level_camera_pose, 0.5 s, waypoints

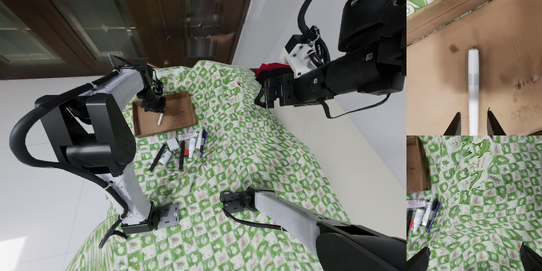R 218 243 226, -8 89 45, 99 1 16, 92. L -190 502 352, 5 98 18, 99 -2 -14, 24. Camera 568, 6 91 40, 100 -7 0
R554561306492589545599501516092 L452625338505598518599498486024

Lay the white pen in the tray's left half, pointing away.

L453636338504598517599499487026
